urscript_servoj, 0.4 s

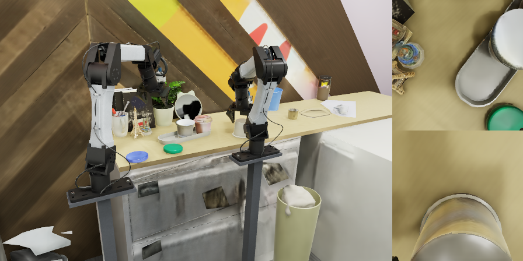R joints -12 70 41 -49 11 39, 211 -388 65, 17 -23 -96, -79 -61 1, 91. L joints -45 101 94 -56 0 0, 303 3 189, 32 -32 -89, -71 -70 -1, 91. Camera -939 439 555, 83 -42 -36, -45 -89 0
servoj([-0.2164, 1.2160, 0.7112, -0.8512, 0.1862, 0.6778]) # right
rq_move(3) # right
servoj([-0.7915, 1.7686, 1.6461, -0.9827, -0.0030, 0.0025]) # left
rq_move(3) # left

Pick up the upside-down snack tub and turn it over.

servoj([-0.2165, 1.2168, 0.7106, -0.8494, 0.1843, 0.6747]) # right
rq_move(116) # right
servoj([-0.8030, 1.6686, 1.4905, -0.8143, 0.0274, -0.0886]) # left
rq_move(0) # left
